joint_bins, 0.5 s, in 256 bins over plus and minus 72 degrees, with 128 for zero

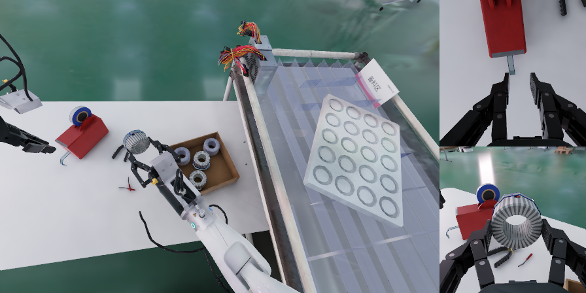R joints 22 -84 -37 69 177 23 91, 426 125 196, 78 61 -13, 61 -79 -1, 62. L joints -110 36 109 -47 68 57 -42, 454 400 138, 19 -14 -97, -62 -78 -1, 26. Camera 147 -4 717, 46 -18 -87, -9 -98 15

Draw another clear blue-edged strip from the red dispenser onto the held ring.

128 128 128 128 128 128 128 117 140 134 124 144 121 123 134 67
